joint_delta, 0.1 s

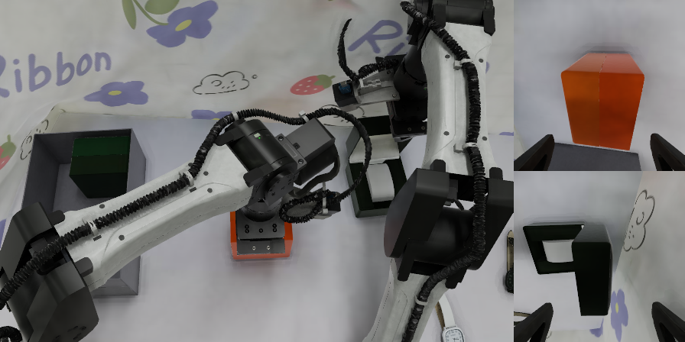R joints -7 121 124 -86 -2 -105, 427 -275 179, 13 2 -99, 98 14 13, 93. L joints -52 111 99 -74 -7 34, 251 -58 134, 13 3 -99, -99 -8 -13, 90. Camera -12 -66 826, 44 2 -90, 4 -100 0

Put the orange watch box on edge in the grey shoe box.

R501501502500502501501 L497502508506496499501
